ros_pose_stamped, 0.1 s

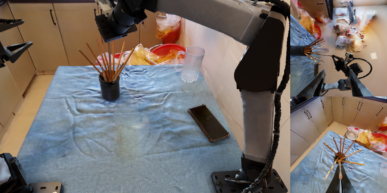R 360 81 288, 65 37 -66, 52 -85 4, 5. L 289 290 323, 71 -70 0, 0 0 100, 55. Camera -195 26 544, 73 -9 -68, -8 -100 4
right_pose: {position: {x: 0.3598, y: 0.0808, z: 0.2876}, orientation: {x: -0.876, y: -0.255, z: -0.399, w: 0.094}}
right_gripper: {position: 0.0046}
left_pose: {position: {x: 0.2887, y: 0.2898, z: 0.3225}, orientation: {x: 0.652, y: 0.274, z: 0.271, w: 0.653}}
left_gripper: {position: 0.0553}

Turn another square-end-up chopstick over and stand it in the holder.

right_pose: {position: {x: 0.3674, y: 0.0822, z: 0.2857}, orientation: {x: -0.861, y: -0.246, z: -0.428, w: 0.122}}
right_gripper: {position: 0.0000}
left_pose: {position: {x: 0.2884, y: 0.2894, z: 0.3186}, orientation: {x: 0.650, y: 0.280, z: 0.264, w: 0.655}}
left_gripper: {position: 0.0558}
